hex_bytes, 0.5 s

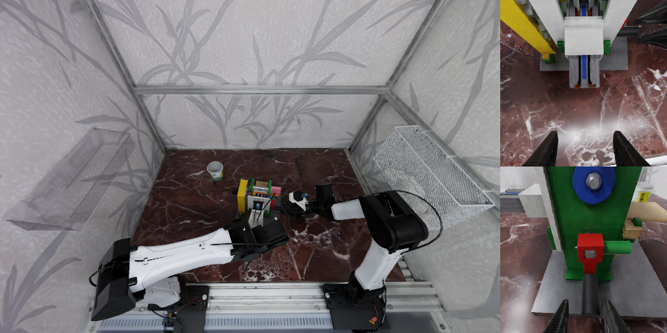R 154 736 367, -94 32 12, 13 0 99, 34. L 18 644 224, 8 87 49, 99 0 -17, 53. Camera 800, 0 77 64, 100 0 0

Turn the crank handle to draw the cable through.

7FE80889F8037FF7FAA278008008008008008006CF
